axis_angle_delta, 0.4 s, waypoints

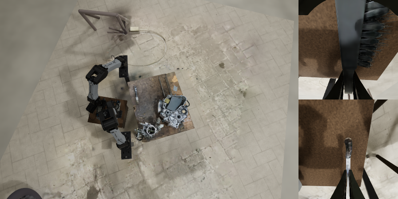R -80 -67 332, 2 13 -99, 98 -22 -1, 8. L -217 28 322, 3 5 -100, -98 21 -2, 20. Camera 180 -331 1798, 2 25 -97, 100 -7 0

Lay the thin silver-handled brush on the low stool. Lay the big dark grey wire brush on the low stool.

right position: -0.5 0.9 -1.4; rotation: 0.78 -0.62 0.04 2.1; gripper: 0.0
left position: -1.1 -1.4 -1.0; rotation: -0.87 0.44 -0.22 2.2; gripper: 0.0
